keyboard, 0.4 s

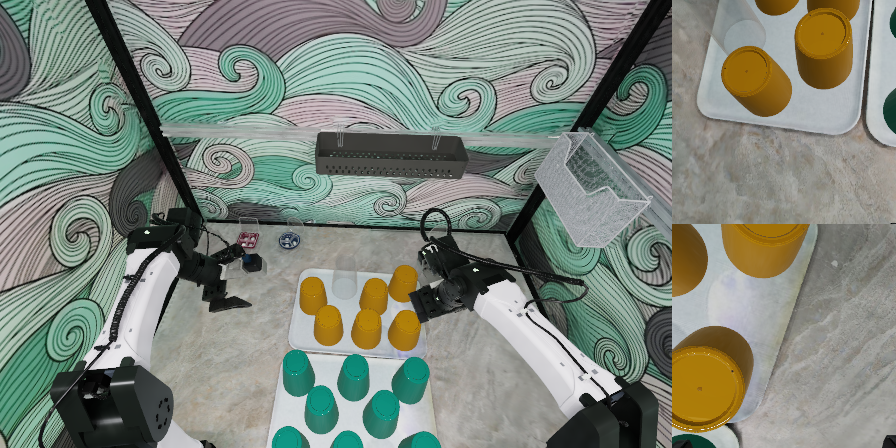R 244 676 386, 6 93 37, 95 -16 27, 86. L -195 615 396, 58 79 21, 7 21 -98, 92. Camera 852, 1 72 69, 100 -1 0

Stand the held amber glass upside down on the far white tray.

R> d45 r35 s3
